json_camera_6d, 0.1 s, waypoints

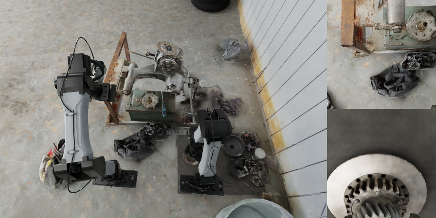R 178 284 1046, 3 53 85, 85 43 -30, 53. L -250 -64 726, 4 4 100, 100 9 -4, 92. Camera 1110, 2 -51 -86
{"right": {"position": [0.178, 0.284, 1.046], "rotation": [0.529, -0.726, 0.439, 0.848, 0.434, -0.304], "gripper": 0.053}, "left": {"position": [-0.250, -0.064, 0.726], "rotation": [0.091, -0.995, 0.033, 0.995, 0.090, -0.039], "gripper": 0.092}}

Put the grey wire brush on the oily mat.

{"right": {"position": [0.183, 0.244, 1.009], "rotation": [0.698, -0.626, 0.348, 0.715, 0.590, -0.374], "gripper": 0.054}, "left": {"position": [-0.250, -0.064, 0.726], "rotation": [0.092, -0.995, 0.033, 0.995, 0.090, -0.039], "gripper": 0.092}}
